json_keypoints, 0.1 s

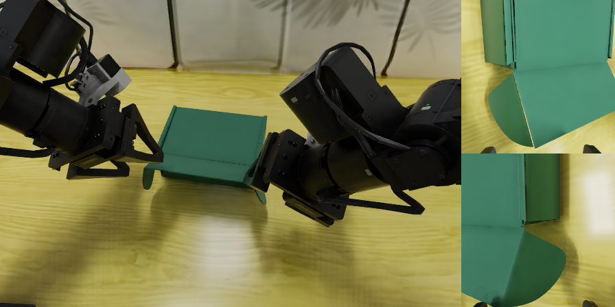R 178 -58 87, 39 46 -80, -12 -84 -53, 64. L 198 116 106, 21 -59 -78, -11 -81 58, 61. Camera -148 -21 514, 67 3 -75, 5 -100 0
{"right": {"points": [131.7, -113.3, 183.2, 182.9, -23.1, 109.6, 173.2, -93.6, 64.6]}, "left": {"points": [172.5, 187.3, 199.3, 193.2, 84.0, 129.2, 202.1, 149.0, 82.4]}}

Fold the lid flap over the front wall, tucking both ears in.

{"right": {"points": [134.6, -109.0, 194.5, 185.8, -16.6, 124.0, 177.4, -84.9, 77.3]}, "left": {"points": [171.7, 188.8, 194.8, 196.2, 86.3, 124.5, 205.7, 152.8, 78.1]}}
